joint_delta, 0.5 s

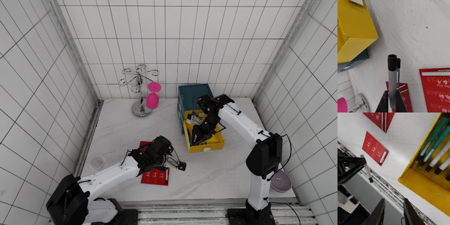R joints 27 113 109 -88 -29 -2, 288 -66 195, -25 41 -88, 41 -77 -48, 29. L joints -46 74 47 -25 -1 68, 239 60 136, 44 -43 -79, -77 28 -58, 9. Camera -125 73 906, 64 -1 -77, -1 -100 1

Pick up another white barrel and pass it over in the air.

R529508420575338404501 L511519501649524729491
